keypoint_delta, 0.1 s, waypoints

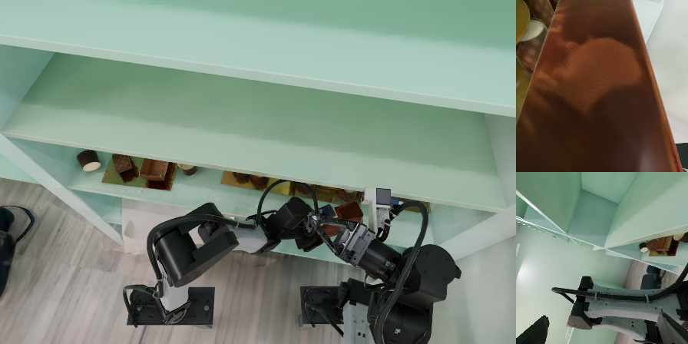R 114 539 193, -83 0 56, 19 94 29, 91. L 196 879 299, 79 57 22, 28 -1 -96, 72. Camera 917, 1 88 48, 100 -2 0

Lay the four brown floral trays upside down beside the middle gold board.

R501500501498496498501504501 L501502501498500504501500495
